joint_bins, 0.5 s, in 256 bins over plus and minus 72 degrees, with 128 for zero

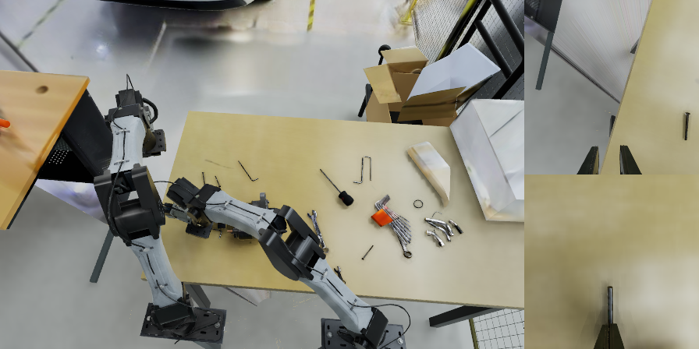R joints 60 143 119 -51 2 -21, 275 238 14, 17 21 -96, 98 -16 13, 3. L joints 21 119 107 -60 1 5, 447 397 142, 31 9 -95, 27 -96 -1, 17. Camera -109 30 918, 54 3 -84, 8 -100 1

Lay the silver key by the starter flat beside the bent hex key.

130 134 152 111 128 130 0 128 128 128 128 128 128 49
